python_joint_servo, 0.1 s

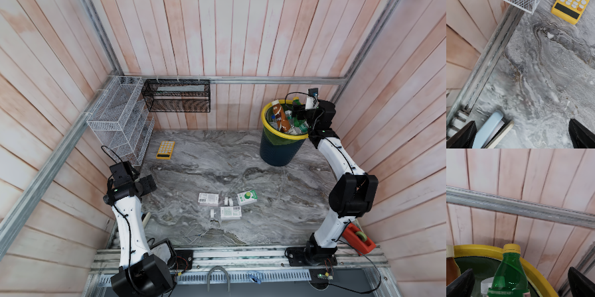R joints -1 106 96 6 0 -12, 585 -323 363, 100 -3 -7, -2 -98 20, 90. L joints 28 62 57 -54 1 1, 243 428 181, 48 23 -85, 45 -89 2, 90. Camera -110 87 895, 62 -2 -78, -3 -100 1
right.servo_j([-0.015, 1.854, 1.673, 0.109, 0.004, -0.206])
right.gripper.move(0.090)
left.servo_j([0.484, 1.073, 1.002, -0.940, 0.014, 0.015])
left.gripper.move(0.090)

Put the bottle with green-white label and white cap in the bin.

right.servo_j([-0.005, 1.833, 1.688, 0.077, -0.002, -0.233])
right.gripper.move(0.091)
left.gripper.move(0.091)
